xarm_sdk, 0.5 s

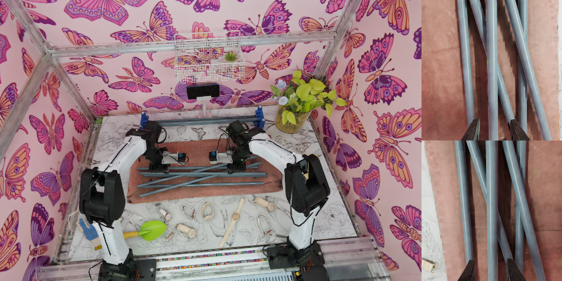R 341 -105 83, 2 29 -96, 100 -9 -1, 31. L 364 158 82, -2 -28 -96, -99 11 -1, 31. Camera -97 1 943, 56 -4 -83, -8 -100 -1
right.set_servo_cartesian([341.0, -105.0, 82.9, -179.6, -17.2, 84.5])
right.set_gripper_position(279)
left.set_servo_cartesian([363.6, 158.0, 82.4, -179.6, -16.4, -96.4])
left.set_gripper_position(282)

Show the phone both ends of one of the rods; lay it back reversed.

right.set_servo_cartesian([342.3, -103.6, 43.0, -180.1, -17.4, 84.5])
right.set_gripper_position(267)
left.set_servo_cartesian([363.9, 157.0, 41.4, -179.8, -16.7, -95.5])
left.set_gripper_position(272)
